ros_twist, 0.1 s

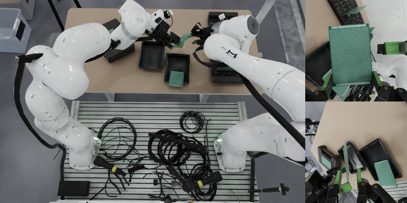R 455 -165 236, 40 48 -78, -52 -59 -63, 30. L 443 -93 181, -20 -76 -62, -41 -51 76, 80. Camera -215 18 1148, 35 1 -94, 2 -100 -1

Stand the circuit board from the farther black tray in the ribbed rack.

right_twist: {linear: {x: 0.019, y: 0.036, z: -0.040}, angular: {x: 0.00, y: 0.03, z: 0.03}}
right_gripper: {position: 0.031}
left_twist: {linear: {x: 0.002, y: 0.000, z: 0.004}, angular: {x: -0.02, y: 0.01, z: -0.02}}
left_gripper: {position: 0.069}
